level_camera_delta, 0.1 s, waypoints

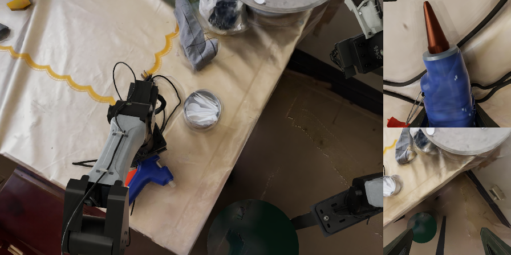R 318 761 394, -21 88 43, 90 0 43, 87. L -115 1035 245, 0 100 -7, 89 3 45, 50. Camera 1055, 0 96 29, 100 0 0

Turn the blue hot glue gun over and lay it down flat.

R466510479506486511499 L506451512515504490458
